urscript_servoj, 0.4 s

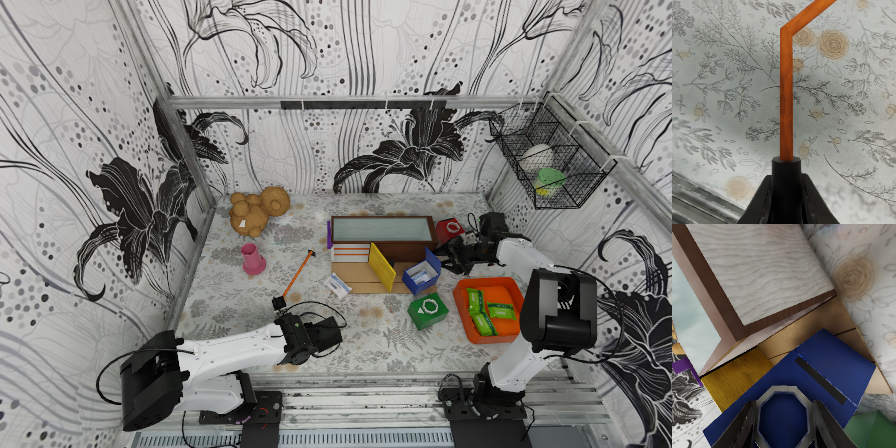R joints -8 97 64 -37 -38 40, 374 -255 115, 36 57 -73, -52 -53 -67, 42. L joints -65 70 39 -59 -28 -89, 147 189 79, 44 22 -87, 41 -91 -2, 17. Camera -146 69 908, 64 -1 -77, -2 -100 0
servoj([-0.1408, 1.6934, 1.1209, -0.6398, -0.6698, 0.7065]) # right
rq_move(135) # right
servoj([-1.1387, 1.2143, 0.6760, -1.0379, -0.4904, -1.5456]) # left
rq_move(208) # left

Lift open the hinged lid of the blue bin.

servoj([-0.2457, 1.8827, 1.2822, -0.8687, -0.9087, 0.6088]) # right
rq_move(147) # right
rq_move(255) # left
